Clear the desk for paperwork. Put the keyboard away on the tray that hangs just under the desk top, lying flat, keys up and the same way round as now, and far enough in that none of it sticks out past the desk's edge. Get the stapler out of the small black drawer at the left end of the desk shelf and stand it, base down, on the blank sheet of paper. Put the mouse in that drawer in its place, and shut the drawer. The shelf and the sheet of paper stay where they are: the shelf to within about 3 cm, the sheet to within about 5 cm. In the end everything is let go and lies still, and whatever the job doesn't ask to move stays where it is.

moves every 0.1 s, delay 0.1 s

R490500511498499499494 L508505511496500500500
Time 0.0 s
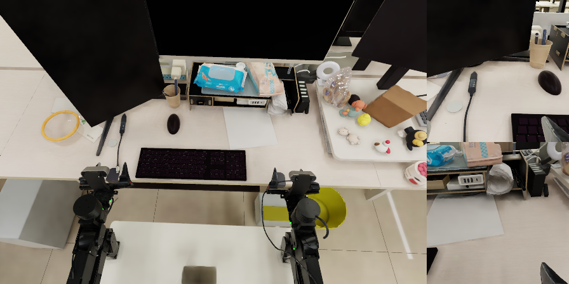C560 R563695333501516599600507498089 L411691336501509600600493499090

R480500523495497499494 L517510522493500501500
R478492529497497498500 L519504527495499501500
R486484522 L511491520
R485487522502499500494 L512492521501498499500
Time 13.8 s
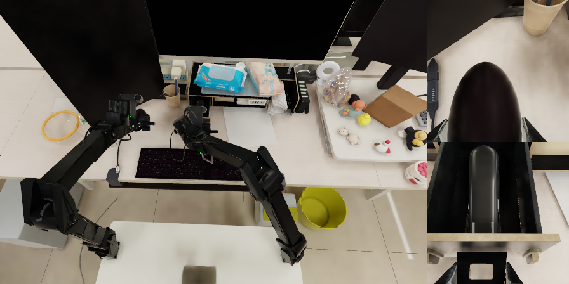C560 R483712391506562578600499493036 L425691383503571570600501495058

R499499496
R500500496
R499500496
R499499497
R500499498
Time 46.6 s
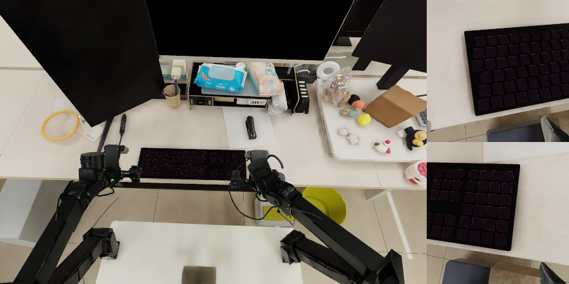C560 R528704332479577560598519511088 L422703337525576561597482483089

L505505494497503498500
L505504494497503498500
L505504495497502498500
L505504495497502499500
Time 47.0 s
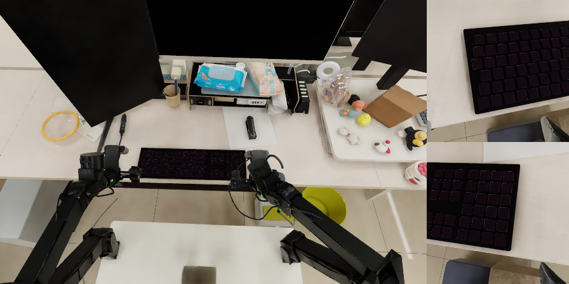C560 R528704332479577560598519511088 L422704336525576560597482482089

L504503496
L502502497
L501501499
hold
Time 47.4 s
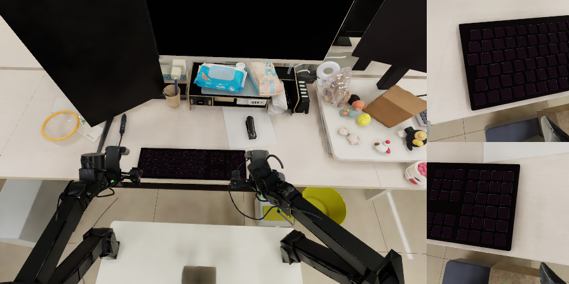C560 R528704332479577560598519511088 L423704335527577558596481482089

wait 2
R497511510501500500500 L503510510501500500500
R494521519502499500500 L506521520502500500500
R492525525503499501500 L506524527504499500500
R492512519504498502500 L502511521505499500500
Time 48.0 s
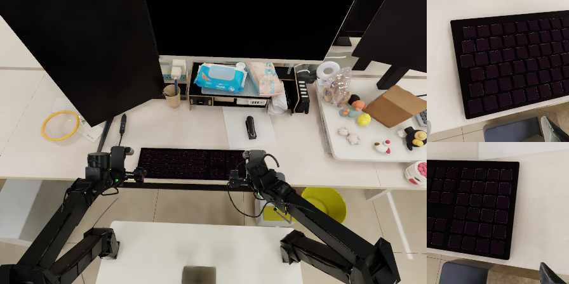C560 R527711336480578559598517510088 L425711338528578556596480480089

R491511519504498502500 L502510521505499500500
R491516520504498502500 L504514521504499501500
R492518519503499501500 L504516520504499501500
R493512517504499502500 L502511518505498501500
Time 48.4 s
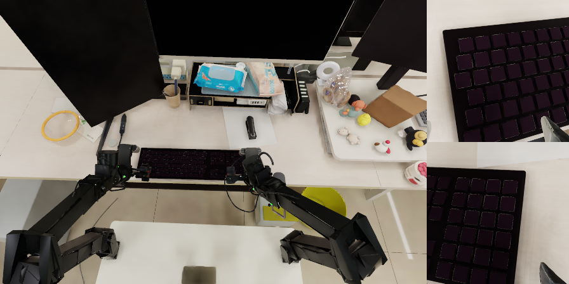C560 R525718342479576561598518512088 L427718345528576558596480479089

R493509513503499502500 L501509514504498500500
R494508509 L501508510
R495508506 L501507507
R496506505 L500506506
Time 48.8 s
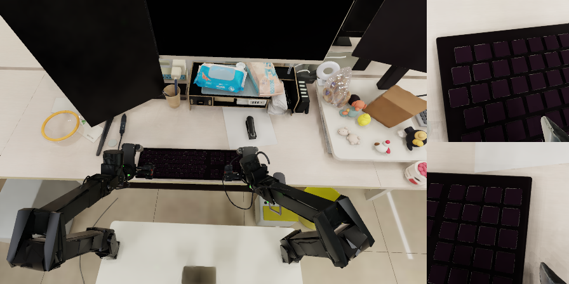C560 R524723347479575563598518512088 L428722349528575560596480479089

R497505504 L499504506
R498505502 L499504504
R498505501 L499505503
R498506501 L498506502
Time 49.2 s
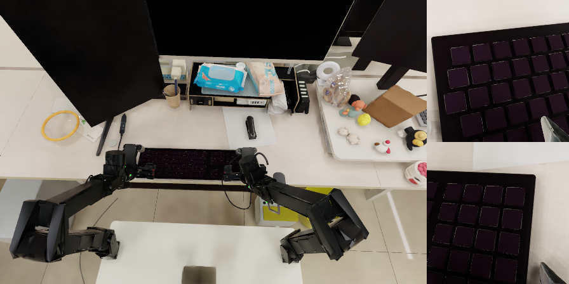C560 R523726347478575563598518512088 L429725350528574560596480479089

R498505501 L498504503
R500504498 L498503501
R500504496 L498503499
R501504496 L498503498
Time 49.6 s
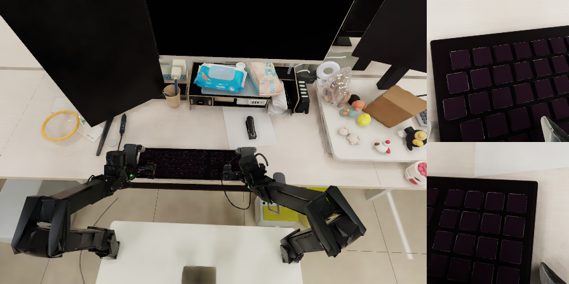C560 R523726349478573565597518513088 L429725351528573562596481479089

R501504496 L498503498
R501505496 L498503498
R500504496 L498503498
R500504496 L498503498
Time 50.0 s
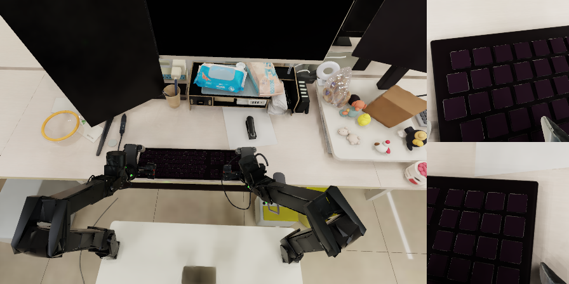C560 R523726349478573565597518513088 L429725351528573562596481479089

R500504496 L498502498
R500504497 L499502498
R500503497 L499502498
R500503497 L499502498
R500504497 L499502498
R500504497 L499502498
R500503497 L499502498
R500503497 L499502498
R500504497 L499502499
R493501497 L507500499
R486498497 L514499499
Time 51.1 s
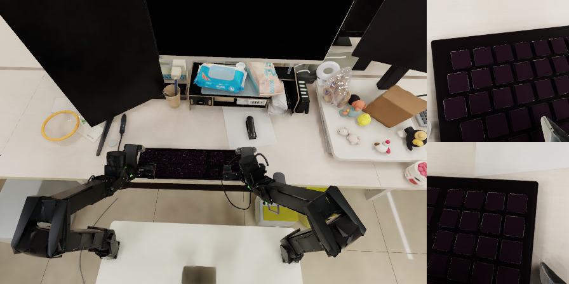C560 R523726349478573565597518513088 L429725351527573563596482480089

R479495496499496503500 L520497497499504496500
R475492496499493507500 L526494495499509491500
R468488495499489511500 L531492494499512488500
R460485493499486515500 L536490492500515486500
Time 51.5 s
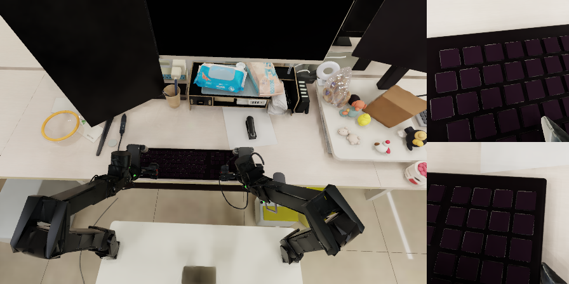C560 R521726348479574564598517512089 L431725350526574562596482481090

R452481491499483518500 L544488489500519483500
R444477489499480521500 L552485487500522480500
R445478488499480521500 L551485487500522480500
R445469491501480521500 L551476490502522480500
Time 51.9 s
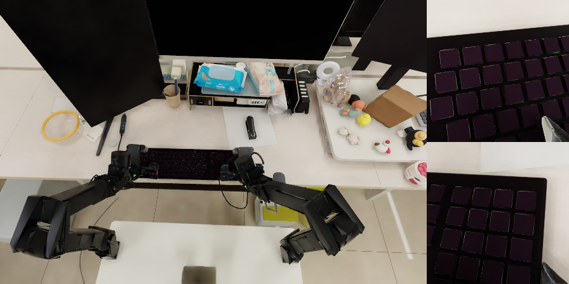C560 R521726348479575563598517512090 L431725350526574562596482481090

R444460494503480521500 L551467493504523481500
R445453495498480521500 L551460495499522480500
R447446499495482520500 L551452499496522480500
R447451501498482521500 L552457501500522479500
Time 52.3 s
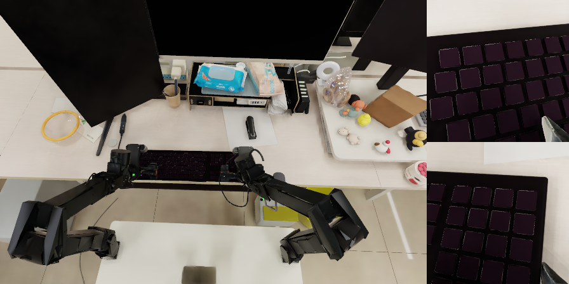C560 R520723346478579557598518512090 L431723348525579555597481483090

R448462499502482522500 L553466499504522478500
R447468497503482522500 L553472498506522478500
R447467500505483522500 L553470502507521478500
R447466501506484522500 L553469503508521478500
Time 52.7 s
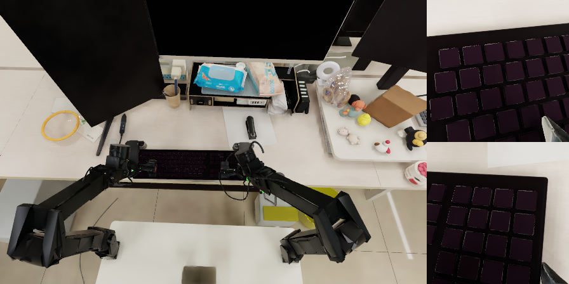C560 R520721346478582553597520511090 L431721348525582551597480485090

R447466502506484522500 L553469503508521478500
R447466502506483522500 L553469503509521478500
R447466502506483521500 L553469503509521478500
R451461488503484522500 L557461494507521477500
R454457475499484523500 L561453483504521477500
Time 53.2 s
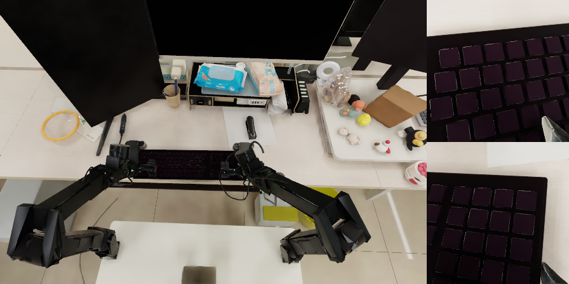C560 R520720345478582553597520511090 L431720347525583550597480485090

R452460480500484523500 L558457487505521477500
R452465475497484523500 L557462481501519478500
R454464468494484523500 L558462473498518478500
R452465473496483524500 L555464479500518478500
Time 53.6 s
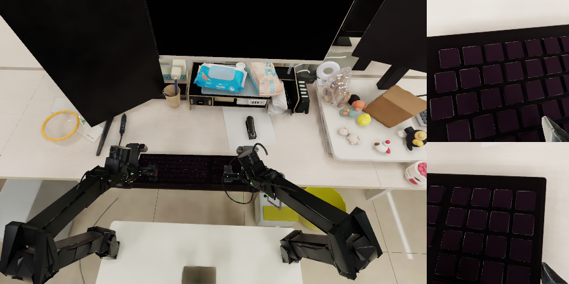C560 R523717337479585547598520507090 L434716339527585545596478485090

R452465472495484525500 L554465478498517477500
R454463468493485525500 L555462473497516477500
R453465475495485525500 L554464479499516477500
R452469474494486525500 L552469479498515477500
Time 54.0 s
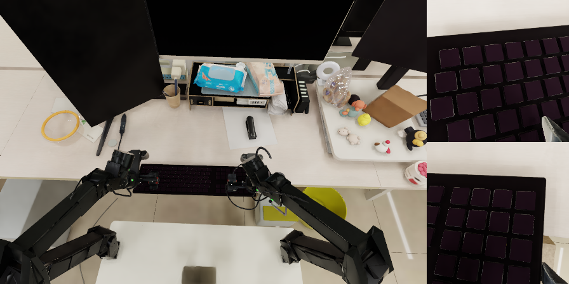C560 R526715326479590537598521505090 L437713328527590535596476488090

R453469471494487525500 L552470475497514477500
R454470466493488526500 L552471469495514476500
R455472464491488526500 L552472468494513475500
R452483479495489526500 L551483482498512475500
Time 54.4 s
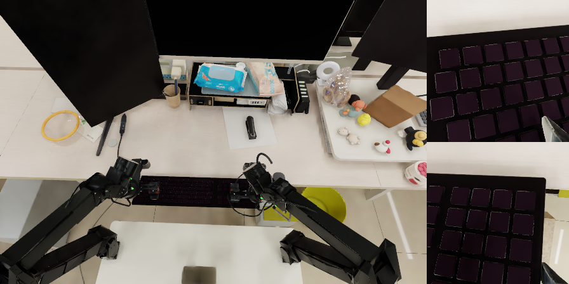C560 R528714314479594527598521502090 L438713317526593525597476490090

R449494493499489526500 L549494497502512475500
R448498503502490527500 L549498507505511474500
R448496509505490526500 L550497511507511473500
R448496511506490526500 L550497512507512473500
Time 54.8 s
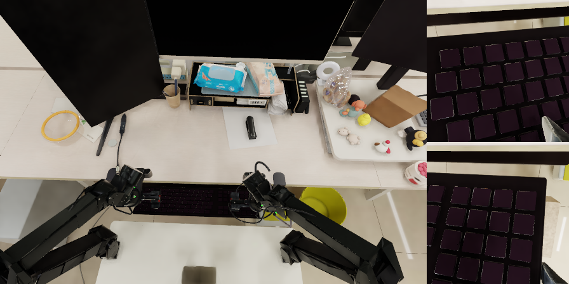C560 R528722309478595520597523501090 L438721311525595519597476492090

R447496512506490527500 L551497513507512473500
R446491519512490527500 L552491521513512473500
R446485527517490527500 L552486528519513473500
R445481535522490526500 L553482535524513473500
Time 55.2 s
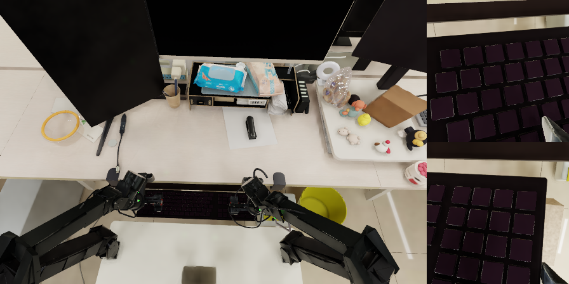C560 R527732309477595523597523502090 L438731312525594522597476492090

R444480538524489526500 L554481538525514474500
R444478540525489526500 L554479541526515474500
R443475542526488526500 L555477542527516474500
R443468534521487525500 L555469533522517475500
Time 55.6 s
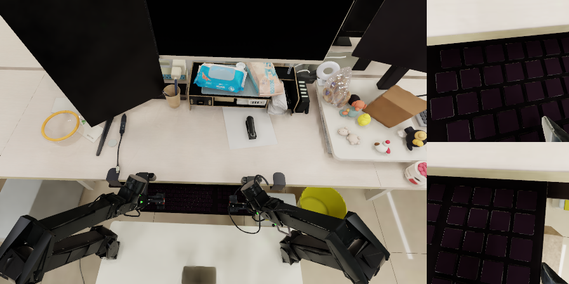C560 R528740317477589539597522506090 L439738320525589538597478487090

R443462524515486525500 L555463524517517475500
R443466525516485525500 L555467524517518475500
R443471527517485525500 L556472527519519476500
R443469529519485525500 L556470529521520476500
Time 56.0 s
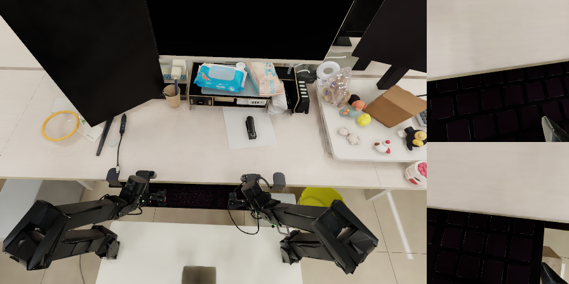C560 R528742323477585548597521509090 L439741326525584547597479486090

R443465526518485524500 L556466526519520476500
R442465523516484524500 L557466522517520476500
R443467520514483524500 L557468519516521477500
R442467518514483524500 L557468517516521477500
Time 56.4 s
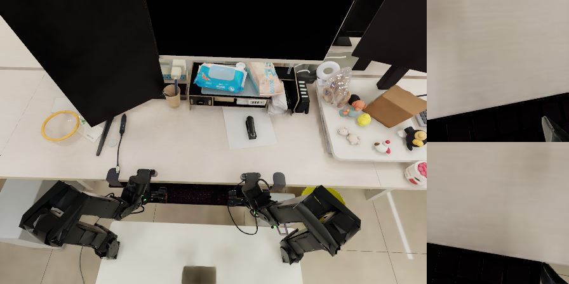C560 R528744328478580555598519511090 L439743331525580555597480484090

R442466517513483524500 L557466516515521477500
R442467514513483524500 L557467513514522477500
R442468512512483523500 L557470511514522477500
R442469510512482523500 L557471509514522477500
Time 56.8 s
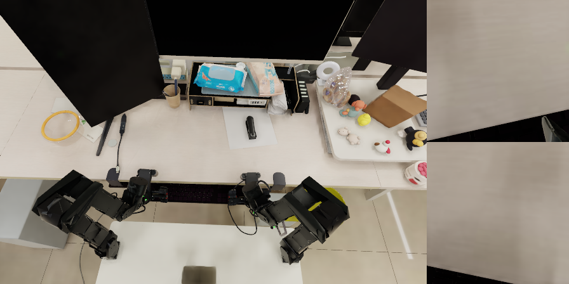C560 R528745330478577559597519511090 L439745333525577559597481483090

R442468509511482523500 L557468509513522478500
R442467508509482523500 L557467508510522478500
R442467508508482523500 L557468508509523479500
R442467507507482523500 L557468507509523479500
